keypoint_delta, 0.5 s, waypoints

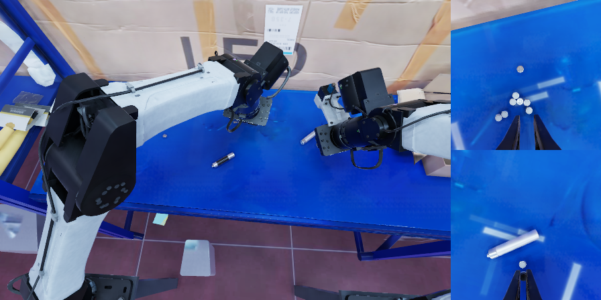R 225 521 295, -10 91 40, 97 0 24, 8. L 46 516 371, 12 91 39, 95 0 -31, 17. Camera 556, -3 89 46, 100 4 0

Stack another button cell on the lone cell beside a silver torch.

R499504500504500503495500501 L501509499505500499497500502
